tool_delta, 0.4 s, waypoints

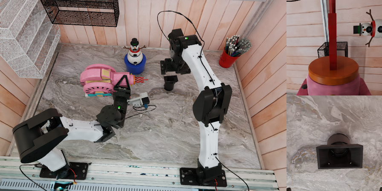R 159 702 538, -4 98 19, 100 2 8, 90. L -65 614 425, 14 -16 98, -6 98 17, 60. Camera 853, 2 86 50, 100 -2 0

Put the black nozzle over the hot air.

R498504491498501496501 L500500500500500500487
